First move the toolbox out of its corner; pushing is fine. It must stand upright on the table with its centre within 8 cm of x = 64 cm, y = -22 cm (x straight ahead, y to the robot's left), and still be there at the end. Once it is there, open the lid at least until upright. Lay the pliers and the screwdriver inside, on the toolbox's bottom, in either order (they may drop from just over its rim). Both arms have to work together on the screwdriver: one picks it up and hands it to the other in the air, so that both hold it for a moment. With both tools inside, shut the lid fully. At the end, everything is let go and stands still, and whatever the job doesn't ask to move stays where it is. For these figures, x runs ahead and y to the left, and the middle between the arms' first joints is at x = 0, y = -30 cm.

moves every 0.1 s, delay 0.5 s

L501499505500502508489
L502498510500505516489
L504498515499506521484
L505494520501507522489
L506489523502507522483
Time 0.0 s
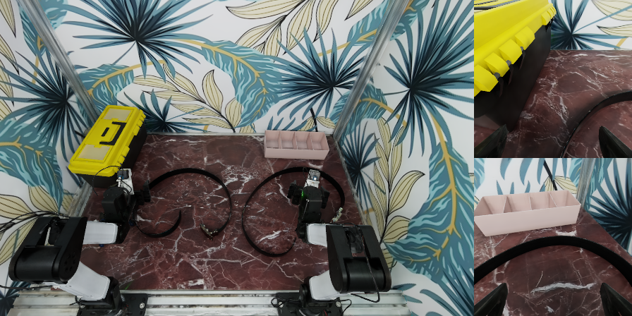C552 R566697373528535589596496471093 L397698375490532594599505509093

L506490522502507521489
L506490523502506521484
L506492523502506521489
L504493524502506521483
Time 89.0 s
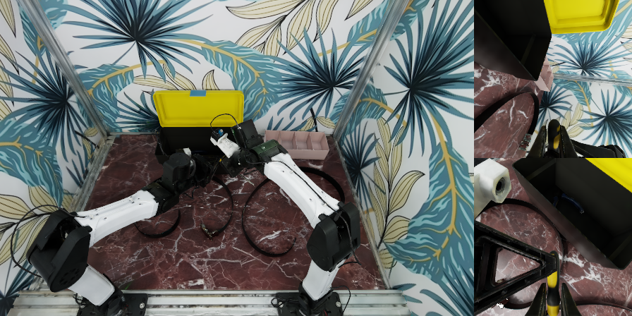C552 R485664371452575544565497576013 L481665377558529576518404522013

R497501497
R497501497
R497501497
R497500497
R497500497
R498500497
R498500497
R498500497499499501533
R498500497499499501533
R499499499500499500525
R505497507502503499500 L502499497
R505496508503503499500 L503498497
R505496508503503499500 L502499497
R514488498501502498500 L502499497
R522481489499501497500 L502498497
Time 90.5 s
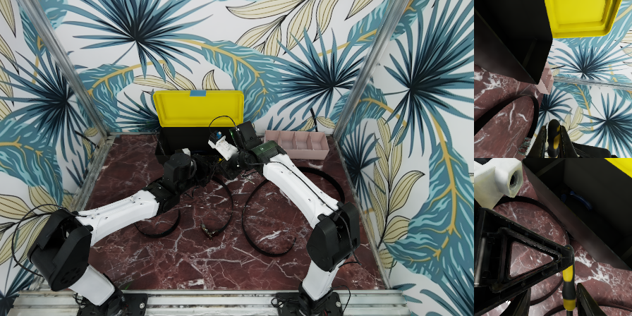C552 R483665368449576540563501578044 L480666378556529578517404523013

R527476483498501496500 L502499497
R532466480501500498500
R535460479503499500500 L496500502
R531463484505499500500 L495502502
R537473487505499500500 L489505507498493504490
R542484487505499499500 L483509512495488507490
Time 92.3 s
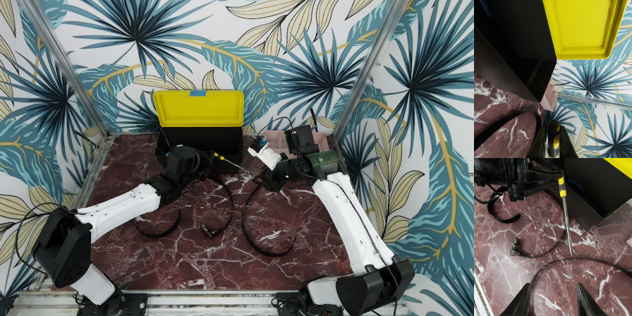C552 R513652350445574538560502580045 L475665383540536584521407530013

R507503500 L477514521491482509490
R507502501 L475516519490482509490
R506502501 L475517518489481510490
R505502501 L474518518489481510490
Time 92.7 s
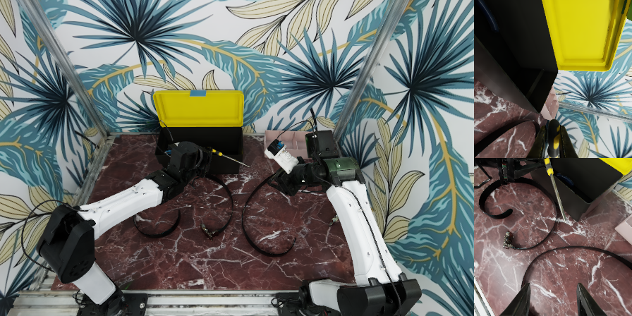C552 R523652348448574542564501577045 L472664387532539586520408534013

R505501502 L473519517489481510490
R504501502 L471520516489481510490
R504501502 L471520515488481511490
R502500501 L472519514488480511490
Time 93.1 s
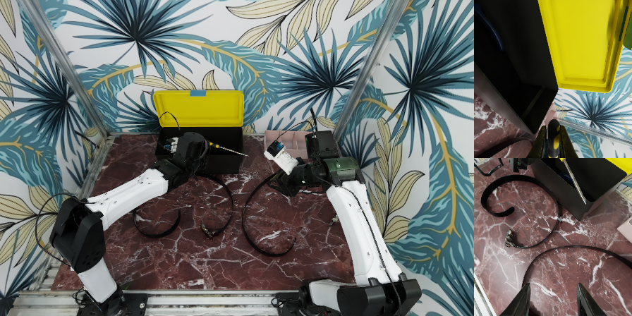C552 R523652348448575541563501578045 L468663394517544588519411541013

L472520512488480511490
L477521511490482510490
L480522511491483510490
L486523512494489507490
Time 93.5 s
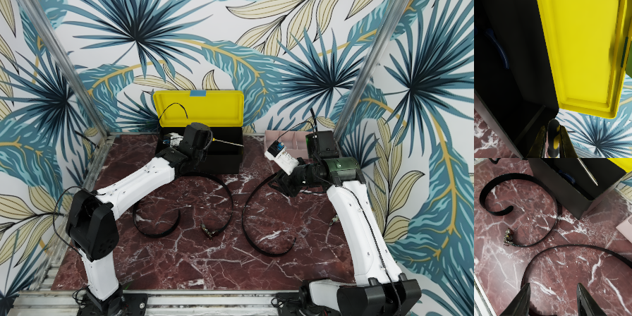C552 R524652348449575541563501577045 L464663401500549587516414548013

L489523512496494504490
L489527508496496504490
L491527508497496503490
L494533507497497503490
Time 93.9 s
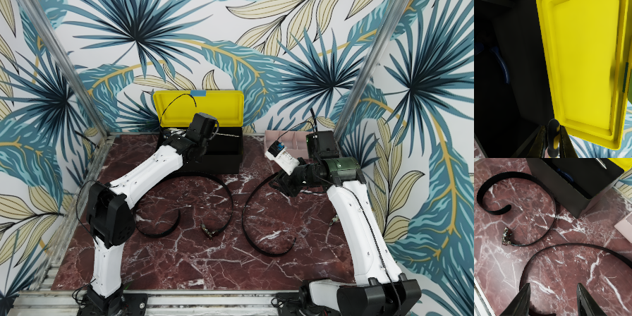C552 R524653348450576542564500577045 L460663408484552584512417554013

L496538505496498503490
L496541504496498504490
L496538504496498504490
L495534503496498503490
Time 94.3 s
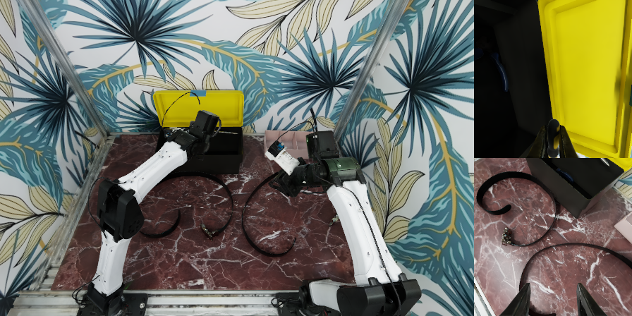C552 R524653348450576542564500577045 L458665411479553582510417555013

L494530502496498504490
L494529501496498504490
L494529500495498504490
L493531499494498505490
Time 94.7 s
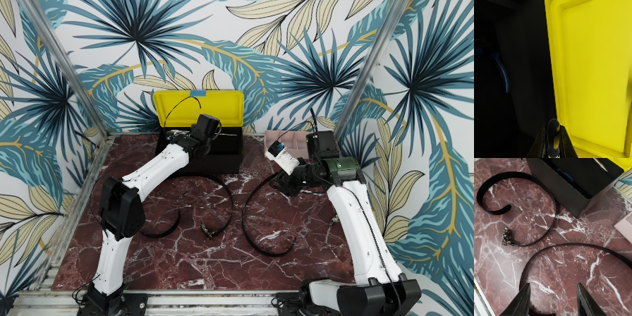C552 R524653348450576542564500577045 L459671413479553582510417555013

L493532498494498505490
L493531498494498505490
L493529498487498503526
L493526498481498501526
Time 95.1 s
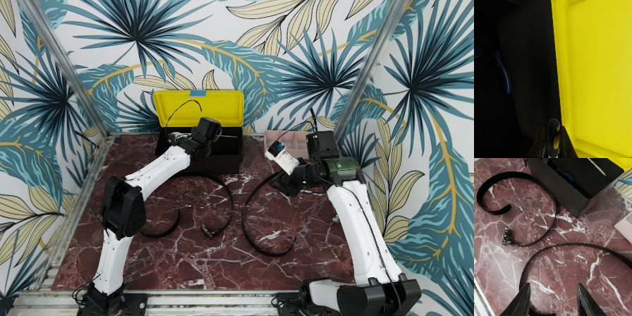C552 R524653348450576542564500577045 L459674414479552583509417555013

L493522497482499501521
L491524491485499502500
L491530486486500505500
L493529488488500505500
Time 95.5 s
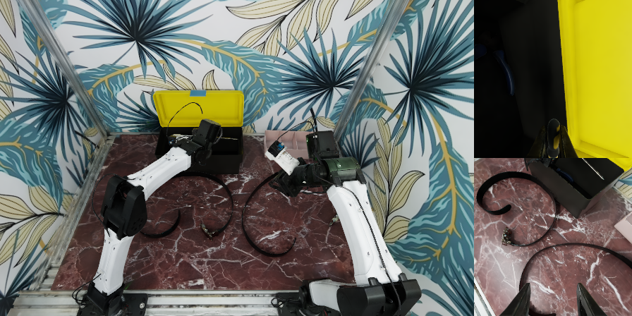C552 R524653348450576542564500577045 L459677414478553582510418556015

L494526490490500504500
L494525491491499504500
L495522493492499504500
L496519495494499503500
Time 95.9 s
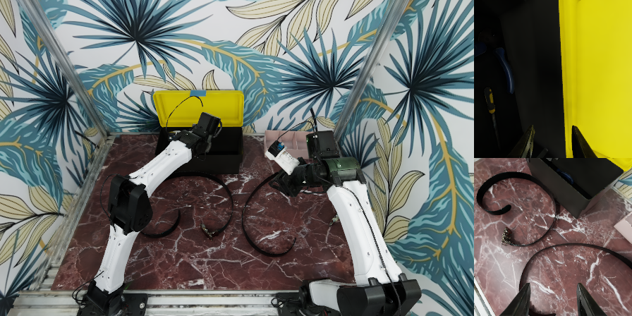C552 R524653348450576542564500577045 L459676416479559578507421561038

L497513497496500502500
L498503499
L498498500
L499497500
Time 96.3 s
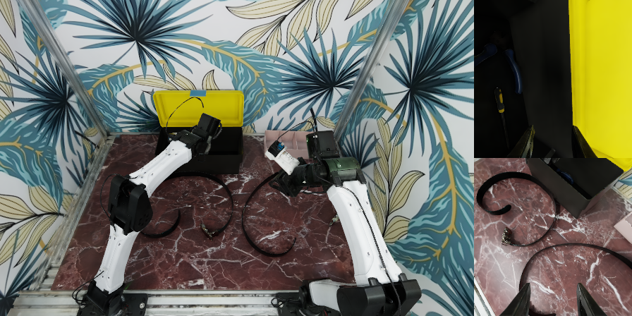C552 R524653348450576542564500577045 L458679414479563575508425565038

L500497500
L501496500
L501495500
L501495501
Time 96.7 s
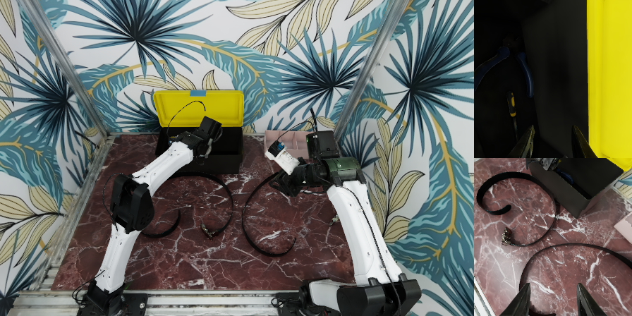C552 R524653348450576542564500577045 L457684413477566572509428569038

L501495501
L501495501
L501495501
R489508507501506505496 L496484493499500501500
R478515514501512509500 L492473485497500502500
R479516514501512509500 L492473485497500502500
R477514519502515510494 L494457489502500500500
R477511526504518511494 L497447494506501498500
R479510523504516510500 L498452497506501498500
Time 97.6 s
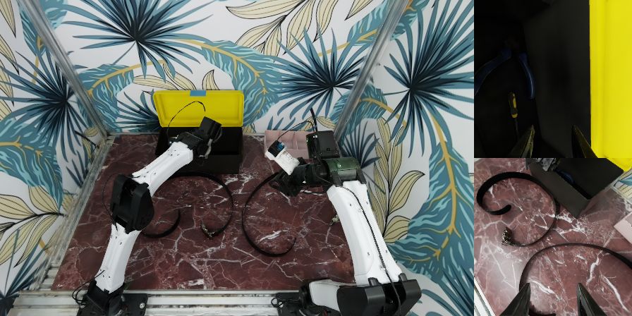C552 R524652348450575542564500577044 L457685413477566571510429570038

R477512525504518511495 L497451503511502497500
R475512529505521513495 L496451508516503496500
R480510524504518511500 L497460508515503497500
R478510527504519512495 L494463512518504496500
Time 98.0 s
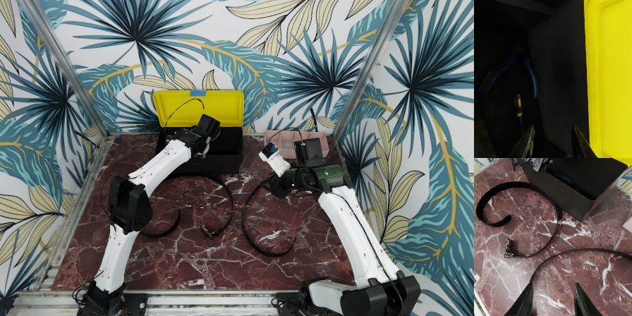C552 R517659351448572545571507570037 L455680410476568569511431571038

R476511531505522513495 L492465515521505496500
R479512525504518510500 L493473513517504497500
R478516525503519511494 L494466517521504495505
R478513529504521513494 L495461519524505494505
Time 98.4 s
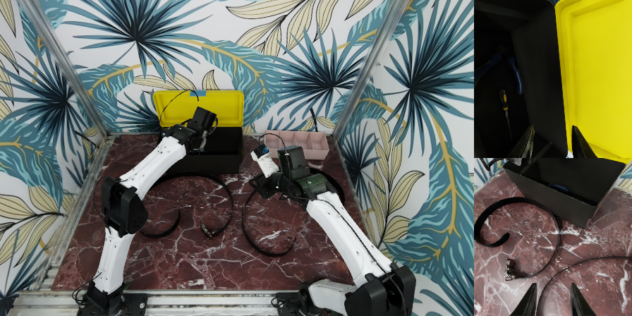C552 R509664355448567553579514560032 L455668411479562576510424565038

R482510525505518511500 L497466514520505495500
R479514525504519512495 L495462516523505494500
R478513526505521514495 L494458517525505494500
R481509522505518512500 L496463512521505495500
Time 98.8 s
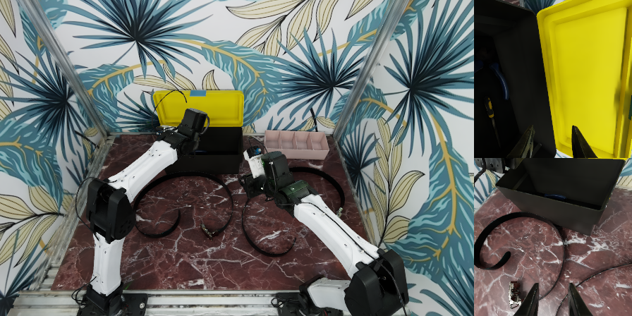C552 R501669360450563560585522548026 L451664413482552584511417554039

R480513522504519512495 L494460513523505494500
R479512525505522513495 L494457514526506494500
R483509522505518511500 L496461510522505495500
R480509523505519513500 L494459511524505495506
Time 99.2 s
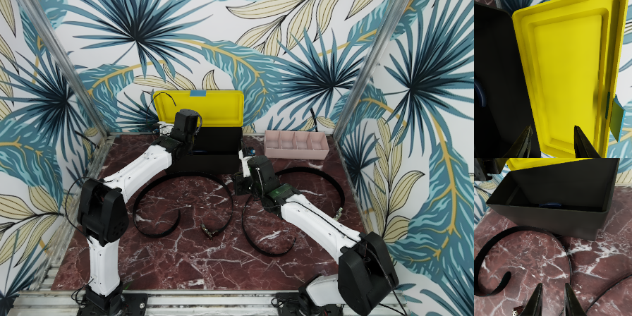C552 R493674366454558567589530535018 L449661418487539591509409540042

R479503526507522515500 L494457511526505494506
R481498523507519514500 L496465508521505495500
R479502523506520514493 L491476510518503496500
R479503526506522515493 L489488513515503497500
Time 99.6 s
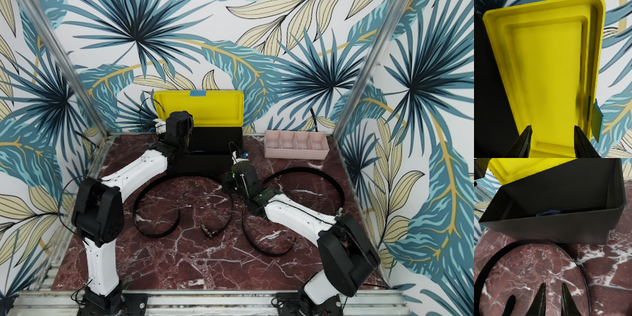C552 R485681370460554574590538521013 L446657422492524597507403525042

R484500523506519513500 L492497512511502499500
R483506523506517513496 L497504509506502500500
R485508525506516513500 L504506505503502500500
R488504523506513511500 L506504503503503500500
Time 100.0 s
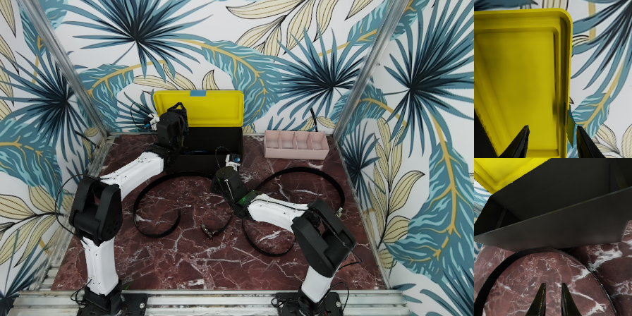C552 R478688375466551579588546508010 L443650426494507600503400507048

R488506521506510510500 L506504503502502500500
R491504520506508509500 L506506503
R489504522507507509500 L505507503
R493503516505506507500 L503505502
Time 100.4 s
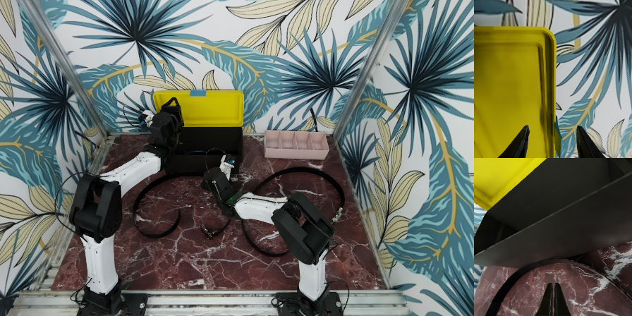C552 R471691382473546585583555496000 L438647428494498600501400498048

R497503514505505506500 L502501501
R498501515505505505500
R498502516505505505500
R498504514504505504500
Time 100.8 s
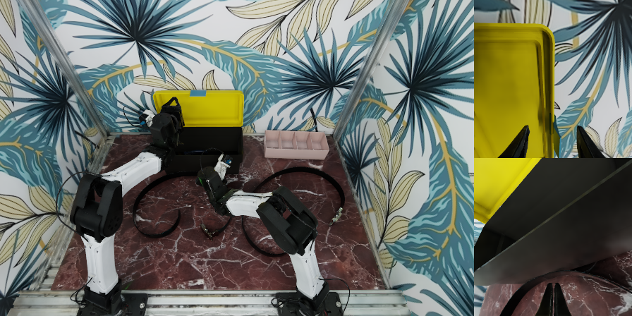C552 R467695388476542587578563492000 L439647429495496600501400496048

R500505512503505504500
R501504512504505504500
R501504512504505504500
R502504512504505503500
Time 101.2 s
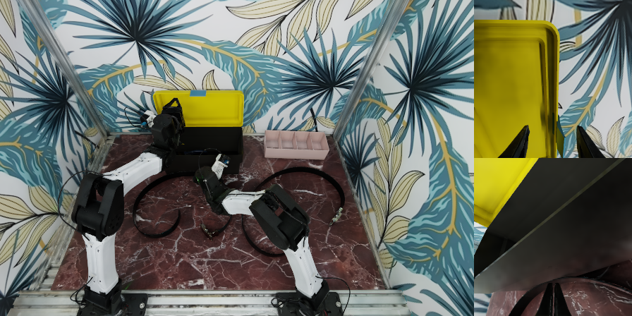C552 R463696391475539589574567492000 L439648429496496600501400496048

R503503510503505502500
R505501508503504502500
R506500506503504501500
R506501506502504501500
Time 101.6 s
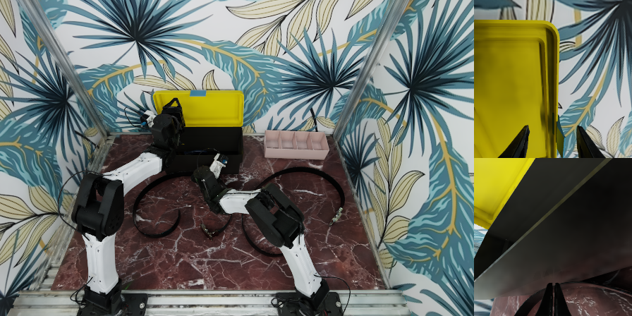C552 R461698393474537589572569492000 L439648429496496600501400496048

R506502505502504500500
R506502505502504500500
R505502504502504500500
R504502503501503500500
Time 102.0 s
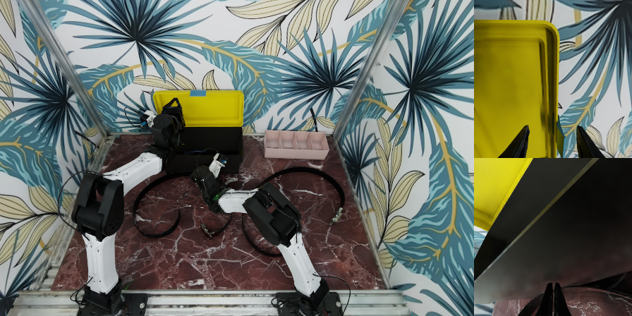C552 R460698395474536590570571492000 L439648429496496600501400496048

R502500502
hold
hold
hold
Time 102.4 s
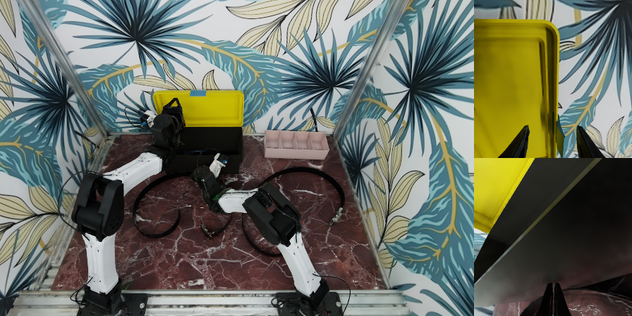C552 R461698395475535590570571492000 L440648429496496600501400496048

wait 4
R501499502 L500500515502500501500
R501499503 L500500530504500501500
R500499503 L500501530504500501500
R500499504 L498509532
R500499505 L494509531
R501499505 L494504526500500501500
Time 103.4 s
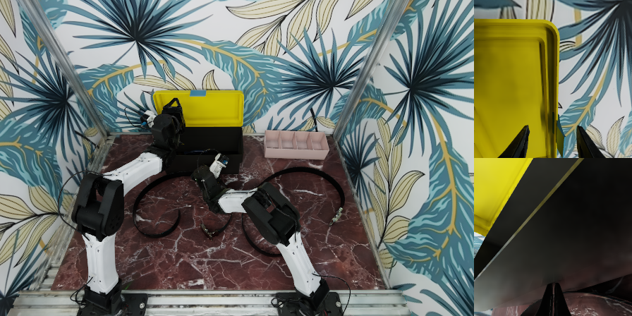C552 R462699396477535591570571491000 L440648429496496600501400496048

R501500505 L495508523497500502500
R502500505 L496510520495501502500
R502500506 L497509521495501501500
R502500505 L496512515495501501500
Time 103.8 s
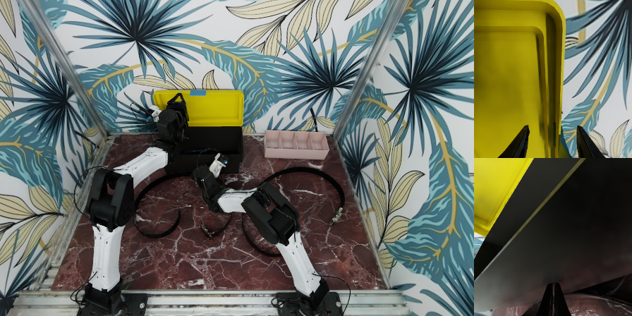C552 R461699397478534591570571490000 L442648441496491600501400491048

R502501505 L495510512496500501500
R502501505 L495507511
R502501505 L496503511499500500500
R502501504 L495501511500500499500
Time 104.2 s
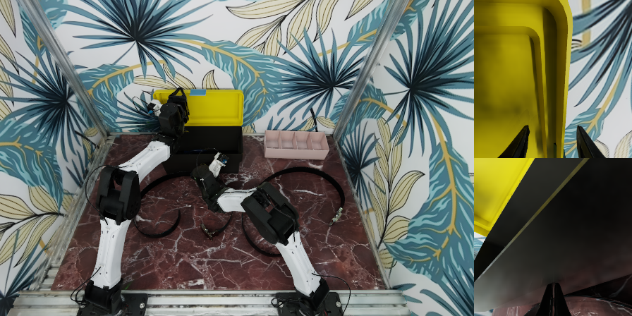C552 R461699397478534591570571491000 L441648447496492600501400492048

R503501504 L494502510
R503501504 L494503510500500499500
R503501504 L494503509
R502501504 L495504507500500499493
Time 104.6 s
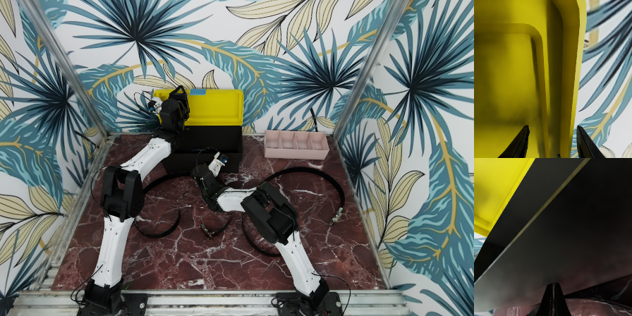C552 R461698398478534591570571490000 L441649450496494600502400494048

R501502502 L494505505500500499493
L494506504499500499486
R499502499 L494505503499500499486
R499502499 L495503503500500499486
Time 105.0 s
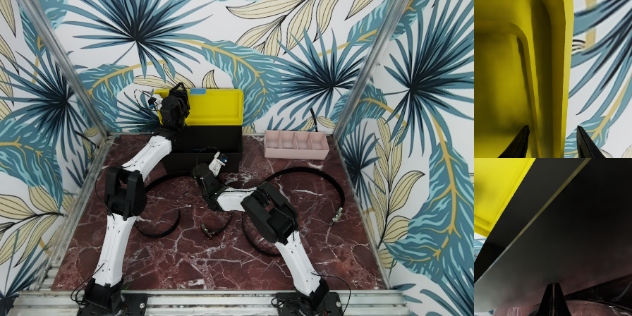C552 R461698399478534591569571490000 L441647453496492600502400492048

R499502499 L495500502501500499486
R499502499 L495498502502500499486
R499502499 L495498502502500500493
R497502497 L495498502502499501486
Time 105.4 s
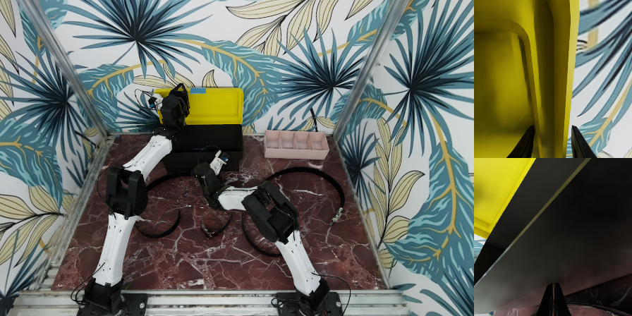C552 R462698399478534591569571491000 L441648453496493600502400493033

R496501496 L494499502501499501493
R497501496 L494499501501499501493
R498501498 L495499501501499501493
R499501498 L495499501
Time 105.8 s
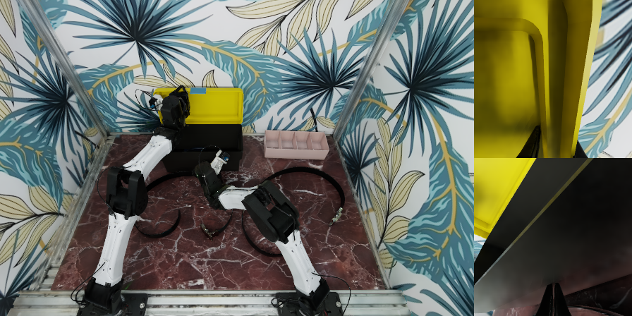C552 R463698400478534591570571490000 L441649454496494600501400494025

R499501498 L495499501
R499501498 L495499501
R499501498 L496499500
R499501498 L497499500
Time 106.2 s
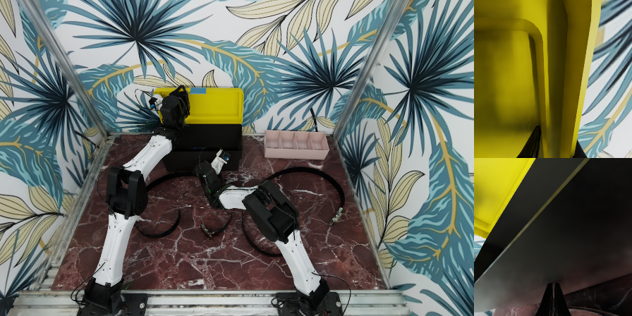C552 R463698400478534591570571490000 L441649454497494600500400494024

R499501498 L498499500
R499501498 L498499500
R499501498 L498499500
R499501498 L498499500
L498499500
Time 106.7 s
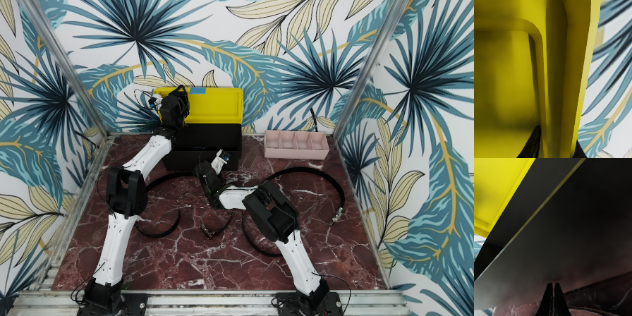C552 R463698400478534591570571490000 L441648454498493600501400493024

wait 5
L498496494502499500490
L498493488503499500490
R501501500 L498492483503499500490
L499491480
R500500501 L500489477502499499490
L501486475503499499490
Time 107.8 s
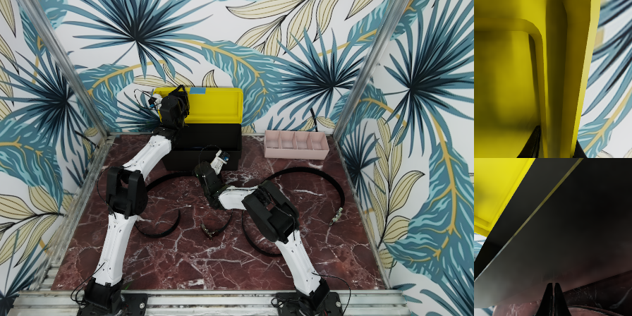C552 R462698400478534591570571490000 L441648454498493600501400493024

L502487469506499499488
R500499502 L502487466507499499488
L502491461506499499489
R500499502 L503496459503499498493
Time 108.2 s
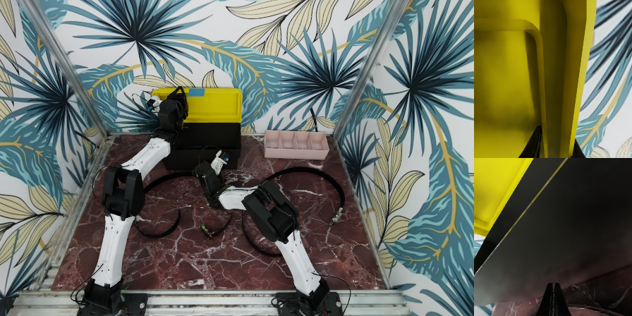C552 R463699400478534591570571490000 L440648451497489599501401489022

R500499502 L504499459501499498493
R500499502 L504501463500499498493
R500499502 L505501469
R500499502 L505503474498500497490
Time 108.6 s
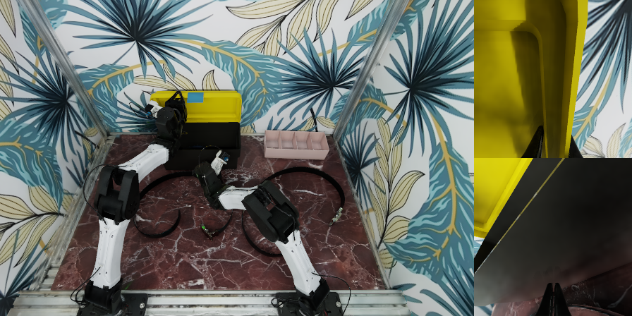C552 R463699400478534591570571490000 L439648444497483599501401483019

R500499502 L506504478496500497490
R500499502 L506504481495500498490
R500499502 L507506483495501498490
R500499502 L508507484494502499490
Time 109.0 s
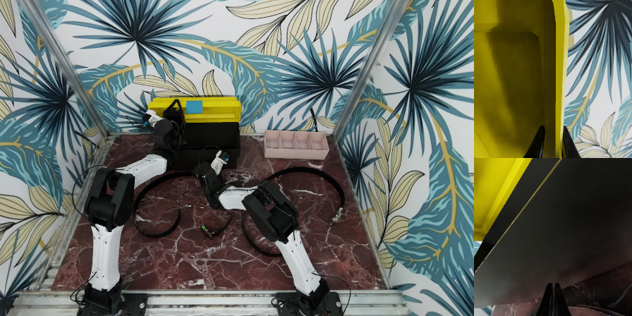C552 R463699400478535591570571490000 L439649434496480598503402480016

L510509485494502499490
L511511485493502499490
L512511486492503499490
L512511488492503499490
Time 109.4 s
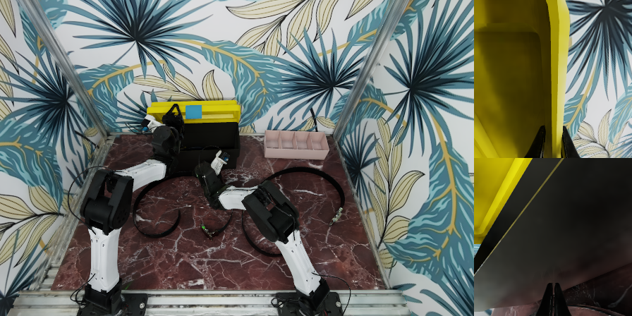C552 R462699400478534591570571490000 L438651429495479598502402479015

L512511490492503499490
L513511491492503499490
L513510491492503499490
L513510491492503499490
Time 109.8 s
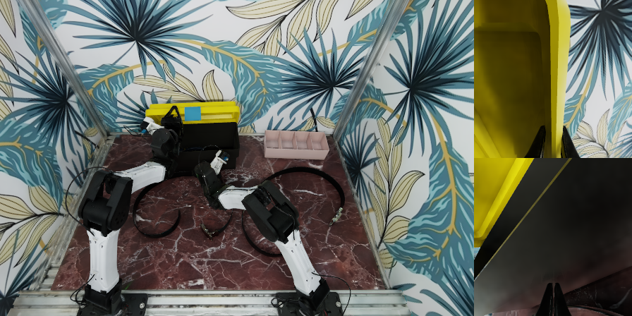C552 R462699400478534591570571490000 L437651427494478597503402478015

L513510491492503499490
L512510493493503499490
L511510496494504499490
L511509499495504499490
L511509499496504499490
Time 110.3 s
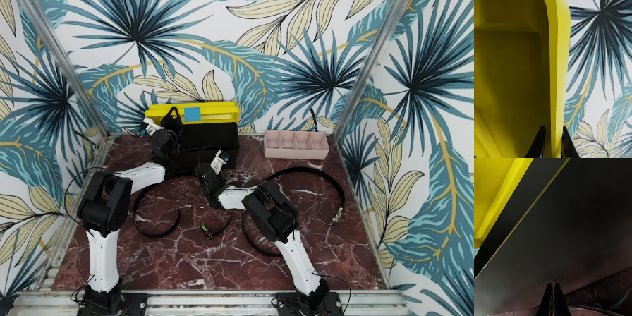C552 R462699400478534591570571490000 L437651426494479598503402479015

L510508500497504500490
L509508500498503500490
L509508500498503500490
L509508500498503500490
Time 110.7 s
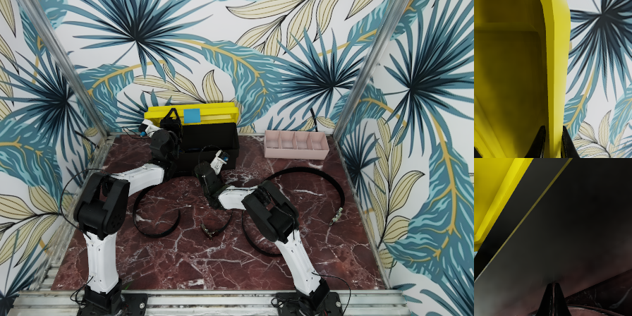C552 R462699400478534591570571490000 L437651425493482598503402482015

L508507501498503500490
L508507501498503500490
L508507501498503500490
L507507501498503500490
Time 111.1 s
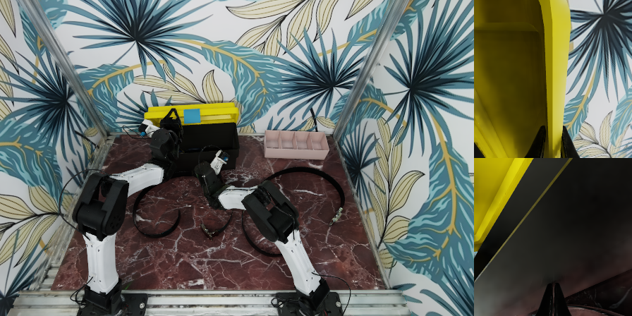C552 R462699400478534591570571490000 L437652424492483598502401483015

L507506500499503500490
L507506500
L507505500
L506505500
L506505500
L505505501
L505505501
L504504501
L503504501
L502504501
L502504501
L502504501
L502503501
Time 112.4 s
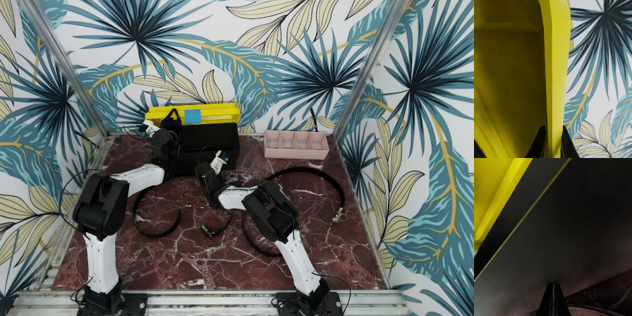C552 R462699400478535591570571490000 L438652424493483598502401483014

L502503501
L501503501
L501503501
L500503501
L499503501
L499502501
L499503501
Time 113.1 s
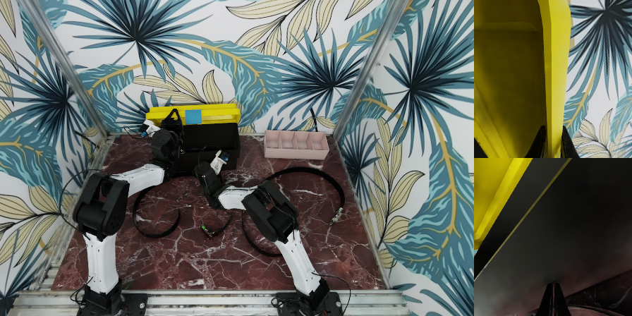C552 R462699400478535591570571490000 L438652424494483598502401484014

L499502501
L499502501
L498502501
L498502501499499500531
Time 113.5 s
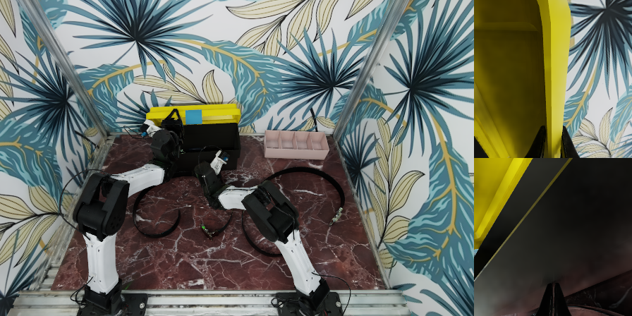C552 R462699400478535591570571490000 L439652424495483598502401483014

L498502501499499500531
L496500501500497501522
L482488501503493501500
L478487501503491502500
L479488501503492502500
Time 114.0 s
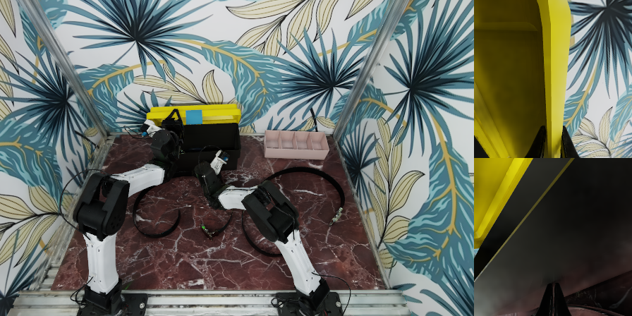C552 R462699400478534591570571490000 L440653424497484599501401484022

L476494488496489503500
L474500474489487503500
L475500474488487502500
L475492472488487500500
